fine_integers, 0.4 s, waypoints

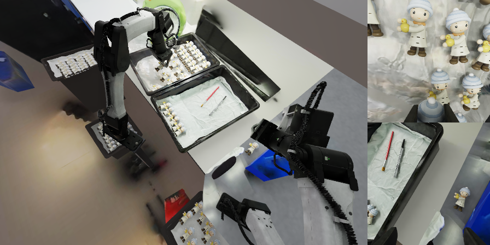R 237 -207 226, 51 30 -81, 10 -95 -29, 70. L 410 344 111, 8 -9 -99, -27 -96 6, 26. Camera -84 -90 721, 38 24 -90, 54 -84 0
23677,-20711,22612,-27242,-302,-7683,7011,41032,34441,11117,30343,-4151,1453,2572

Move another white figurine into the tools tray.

23651,-20708,22592,-27241,-330,-7682,7015,42843,36270,8851,30145,-4053,1260,1474
